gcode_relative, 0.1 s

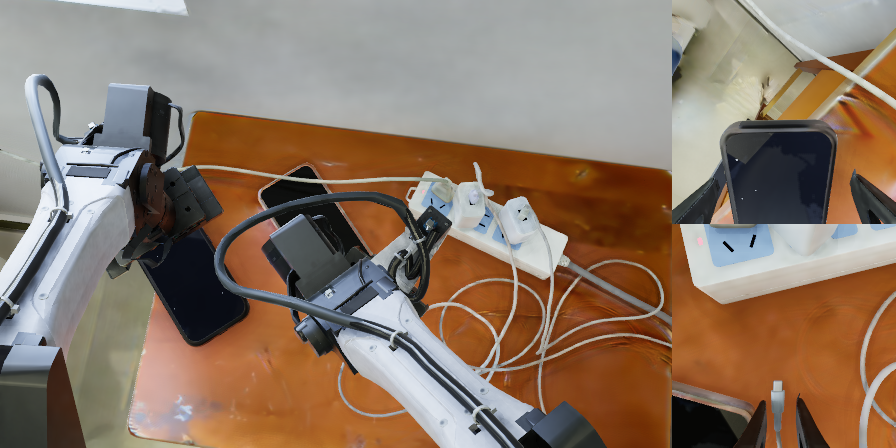R 344 -8 15, 40 -29 -87, -55 -83 2, 19. L 368 262 34, 11 6 -99, 65 -76 3, 91. Camera 165 35 846, 28 4 -96, 13 -99 0

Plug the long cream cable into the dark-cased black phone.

T1 G91 G1 X0.0 Y0.0 Z0.0 A0.0 B0.0 C0.0 S18.6
T2 G91 G1 X-0.1 Y0.3 Z0.7 A0.1 B-0.2 C0.0 S91.8
